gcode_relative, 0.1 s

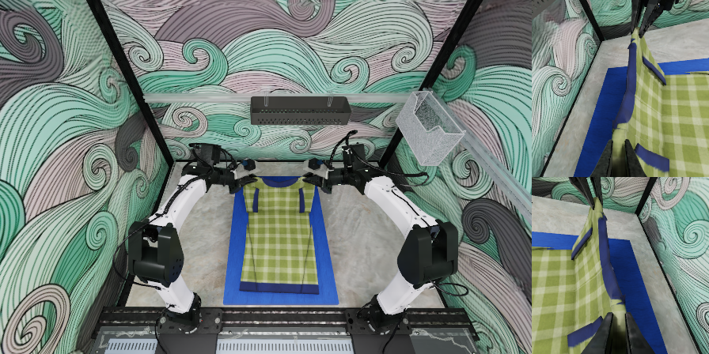R 405 -84 267, 33 82 -47, 93 -20 31, 11. L 402 103 267, 32 -82 -48, -93 -19 -31, 11. Camera -135 57 899, 65 0 -76, 0 -100 0

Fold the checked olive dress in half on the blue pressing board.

T1 G91 G1 X-16.7 Y-0.3 Z8.8 A0.0 B-1.7 C0.4 S0.0
T2 G91 G1 X-15.7 Y-0.5 Z10.0 A-0.3 B-1.6 C-0.6 S0.6
